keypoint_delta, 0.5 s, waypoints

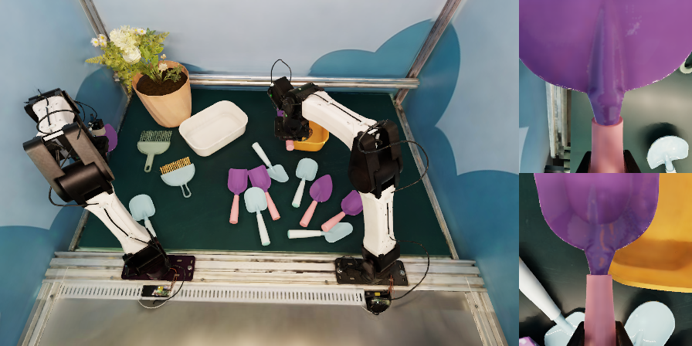R 114 705 596, 3 95 30, 100 -2 -3, 22. L -483 707 482, 0 100 -2, 99 0 12, 22. Camera 820, 1 84 54, 100 -2 0

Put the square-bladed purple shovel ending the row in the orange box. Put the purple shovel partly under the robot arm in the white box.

R583520593505494513479497513 L500500500487500498513500502
